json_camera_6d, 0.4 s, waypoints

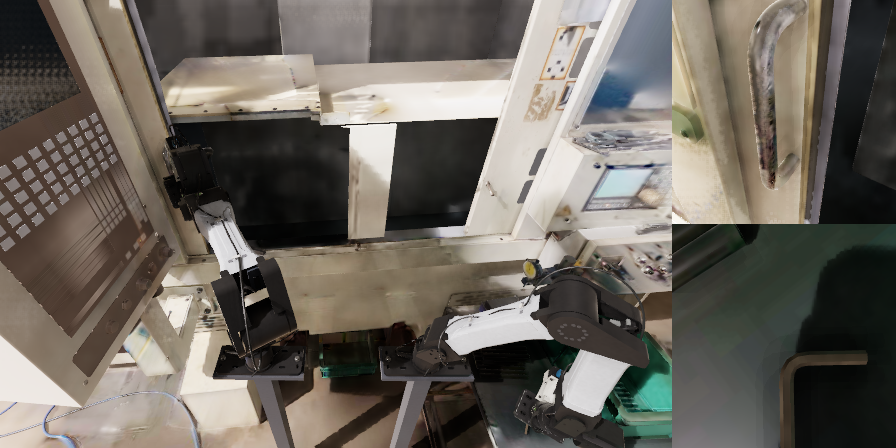R 485 467 822, 22 40 89, 82 41 -39, 4. L -371 -104 804, -58 -28 77, 80 -38 46, 44. Camera 903, -1 -78 -63
{"right": {"position": [0.485, 0.467, 0.822], "rotation": [0.526, -0.816, 0.241, 0.822, 0.414, -0.391], "gripper": 0.004}, "left": {"position": [-0.371, -0.104, 0.804], "rotation": [-0.166, -0.881, -0.443, 0.801, -0.383, 0.461], "gripper": 0.044}}

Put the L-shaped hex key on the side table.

{"right": {"position": [0.483, 0.466, 0.824], "rotation": [0.528, -0.813, 0.244, 0.821, 0.417, -0.389], "gripper": 0.000}, "left": {"position": [-0.371, -0.105, 0.804], "rotation": [-0.165, -0.882, -0.442, 0.802, -0.380, 0.460], "gripper": 0.044}}
